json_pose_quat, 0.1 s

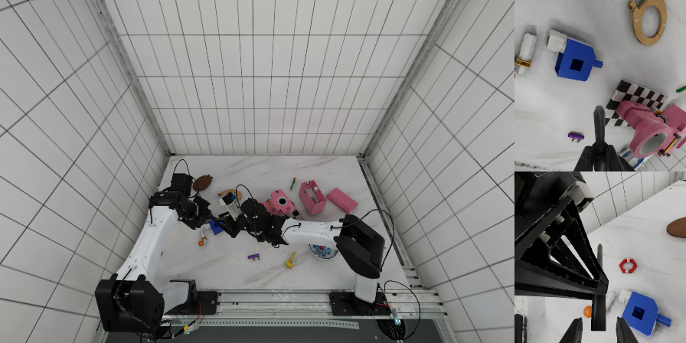R 244 201 172, 29 88 -37, 84 -42 -34, 29. L 258 242 174, 30 -35 -89, 76 -48 44, 11. Camera -119 57 882, 64 1 -76, 0 -100 0
{"right": {"position": [0.244, 0.201, 0.172], "rotation": [0.408, -0.749, -0.353, -0.385], "gripper": 0.029}, "left": {"position": [0.258, 0.242, 0.174], "rotation": [0.229, 0.859, 0.455, 0.054], "gripper": 0.011}}

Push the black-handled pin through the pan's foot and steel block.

{"right": {"position": [0.246, 0.209, 0.170], "rotation": [0.410, -0.750, -0.350, -0.383], "gripper": 0.028}, "left": {"position": [0.257, 0.242, 0.174], "rotation": [0.229, 0.859, 0.454, 0.053], "gripper": 0.000}}
